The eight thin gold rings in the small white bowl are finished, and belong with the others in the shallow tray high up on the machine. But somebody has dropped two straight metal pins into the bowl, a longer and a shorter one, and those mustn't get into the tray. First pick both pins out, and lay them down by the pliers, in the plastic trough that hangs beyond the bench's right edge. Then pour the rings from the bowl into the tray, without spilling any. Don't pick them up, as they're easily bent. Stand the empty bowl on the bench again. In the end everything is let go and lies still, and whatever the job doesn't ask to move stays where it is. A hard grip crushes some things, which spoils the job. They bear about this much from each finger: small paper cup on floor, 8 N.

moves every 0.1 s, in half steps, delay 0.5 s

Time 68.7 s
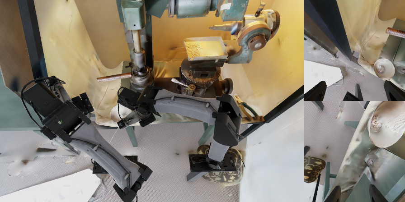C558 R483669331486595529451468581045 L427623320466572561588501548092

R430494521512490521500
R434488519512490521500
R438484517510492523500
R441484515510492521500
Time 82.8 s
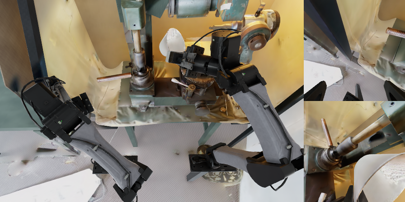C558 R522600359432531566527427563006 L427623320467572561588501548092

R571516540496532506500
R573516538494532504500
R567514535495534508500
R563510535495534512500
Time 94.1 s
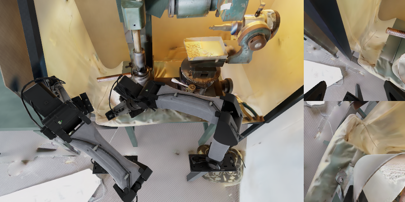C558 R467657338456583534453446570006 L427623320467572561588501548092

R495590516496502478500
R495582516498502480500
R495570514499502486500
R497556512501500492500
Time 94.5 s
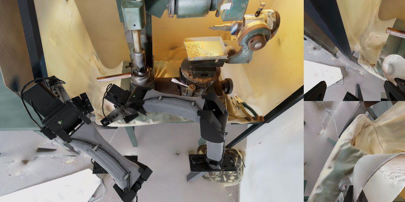C558 R462666336463587533448451570006 L427623320467572561588501548092

R499554512
R506564506499500492500
R510570505497500488500
R510566505497500488500
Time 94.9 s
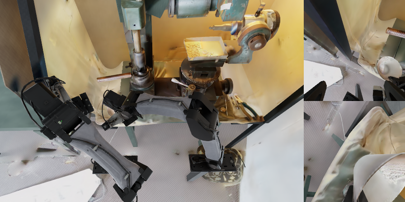C558 R462679337472591532444458571006 L427623320467572561588501548092

R510560507497500488500
R512558505497500488500
R514556505497500488500
R516560505497500488500
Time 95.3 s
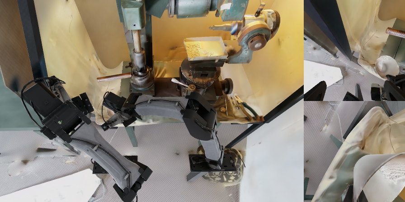C558 R460681338469589533445455571006 L427623320467572561588501548092

R518556505497500488500
R516550505497500488500
R516544503497500488500
R514540503497498488500
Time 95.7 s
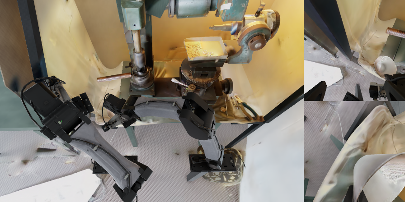C558 R459684338469589533445455571006 L427623320467572561588501548092

R516540501497498488500
R516542501497500486500
R516542501497500486500
R516540501497500486500
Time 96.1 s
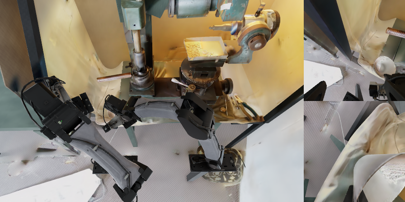C558 R460686338469589533446455571006 L427623320467572561588501548092

R516540501497498486500
R516540501495498488500
R516540501495498488500
R516540501495500488500
R516540499495500488500
R516540499495498488500
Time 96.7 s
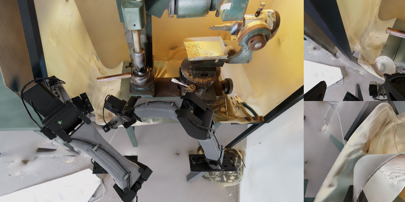C558 R460686339470589533446455571006 L427623320467572561588501548092

R516540499495498488500
R516540499495498488500
R516540499495500488500
R514540499495498488500
R514540499495498488500
R516540499495498488500
R516540499495498488500
R516540499495498488500
R516540499495498488500
R516540499495500488500
R514540499495500488500
R514536499495500488500
R512530497497498490500
R512526499497498490500
R512524499497498492500
R512524499497500492500
R516532497495500488500
R520538498495498486500
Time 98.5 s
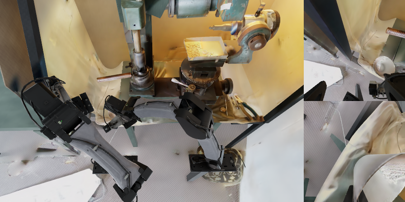C558 R460688339471590533445456571006 L427623320467572561588501548092

R522544496495498484500
R520540496495498486500
R520536496495498486500
R520532498495500488500
R514520497497500492500
R510512499498500494500
R510512499
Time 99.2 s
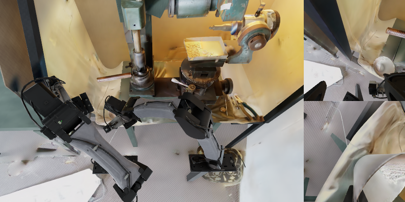C558 R460690339472590533444457571006 L427623320467572561588501548092

R510512499498500494500
R510512499498500494500
R510512499498500494500
R510512499498500494500
R510512499498500494500
R510512499498500494500
R510512499498500494500
R508512499
R508512499
R508510499
R508510499
R506508498
R506508498
R506508498
R506508498
R506508498
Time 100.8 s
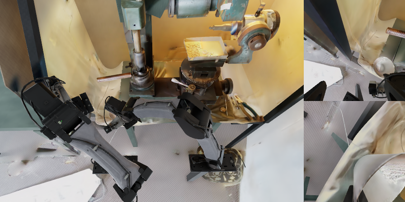C558 R461690339473591532444458571006 L427623320467572561588501548092

R506508498
R506508498
R504506498
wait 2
R502502500498500500540
R502502500498500500540
R502502500500500500534
R500502498500500500513
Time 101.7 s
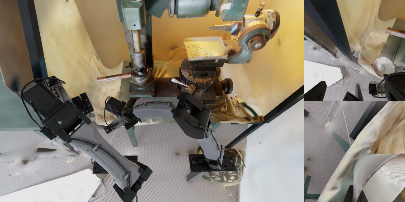C558 R461691339474591532443459571006 L427623320467572561588501548092

R500502498500500500506
hold
hold
hold
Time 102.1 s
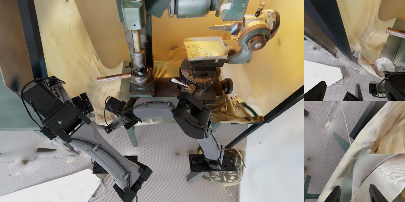C558 R462691339474591532443459571051 L427623320467572561588501548092

R500482494
R505462490
R507434487
R505404486
R501366486501500508500
R497338484503500512500
R497360484505500514500
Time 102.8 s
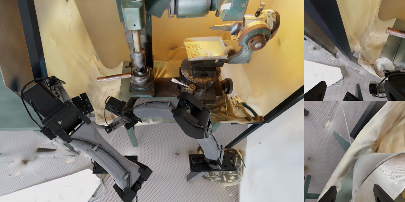C558 R463692339476592532443460572058 L427623320467572561588501548092

R499398484503500512500
R505440484501502508500
R501458488502502506500
R495456492501502510500
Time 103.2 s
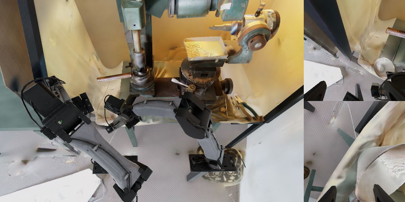C558 R465683338480593530441464572058 L427623320467572561588501548092

R491454491503502512500
R489454491503502512500
R489454491503502512500
R489454493503502512500
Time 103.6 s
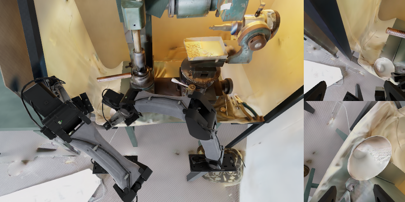C558 R465676337479593531441463572058 L427623320467572561588501548092

R489454493503502512500
R489454493503500512500
R489454493503502512500
R489454493503502512500
R489454493503502512500
R489454493503500512500
R489454493503502512500
R488454495503500512500
R488454495503502512500
R488454497503500512500
R488454497503500512500
R488454497503500512500
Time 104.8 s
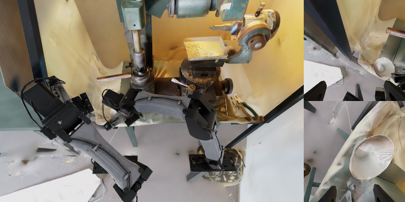C558 R466676336480593530441464572058 L427623320467572561588501548092

R488456497503500512500
R488456497503500512500
R488456497503500512500
R488456497503500512500
R488456497503500512500
R488458495503500512500
R492470495503500510500
R494486496
R496500498
R498506500
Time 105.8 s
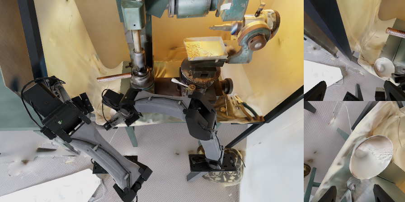C558 R465675336478593531441463572058 L427623320467572561588501548092

R498506500
R498508500
R498506500
R498506500
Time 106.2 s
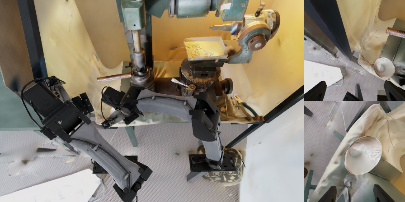C558 R465670336474591532443459571058 L427623320467572561588501548092

done
